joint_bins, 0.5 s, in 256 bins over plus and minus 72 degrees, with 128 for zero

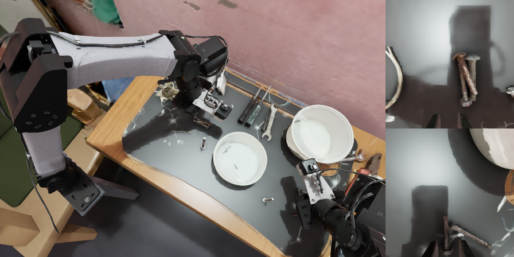R joints 10 100 61 -29 -6 -45, 376 -218 37, 34 19 -92, 80 -57 18, 23. L joints -19 117 89 -54 8 65, 389 160 37, 8 -16 -98, -99 -10 -6, 19. Camera 165 -11 619, 27 22 -94, 64 -77 0

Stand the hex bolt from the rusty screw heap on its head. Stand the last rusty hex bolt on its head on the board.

128 128 128 128 128 128 61 128 128 128 128 128 127 52
